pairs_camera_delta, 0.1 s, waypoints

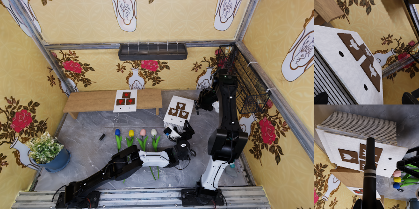R 214 6 806, -34 36 87, -27 84 -46, 15. L 137 122 887, 5 -77 63, 58 -49 -65, 90. Camera 878, -2 -64 -76

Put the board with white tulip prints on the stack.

R: position x=-11 y=-2 z=+5 rotation rx=-0.6 ry=-5.7 rz=+2.5 grip=-15 | L: position x=+5 y=+12 z=-4 rotation rx=+1.8 ry=-40.1 rz=+32.8 grip=+1
